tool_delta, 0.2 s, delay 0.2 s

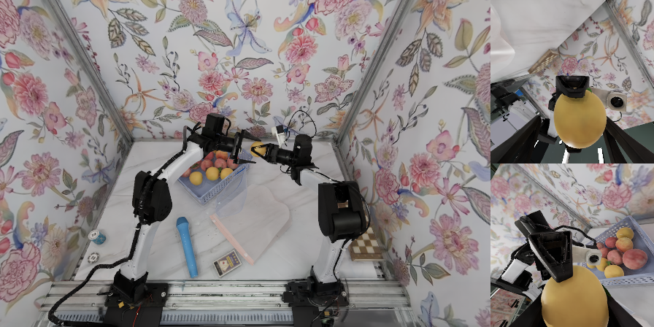R 44 638 593, -94 5 33, 24 80 55, 53. L 40 630 583, 97 25 -9, 22 -58 78, 84. Camera 880, 0 77 64, 100 0 0

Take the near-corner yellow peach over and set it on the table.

R494505463497492496489 L500491447502502510501
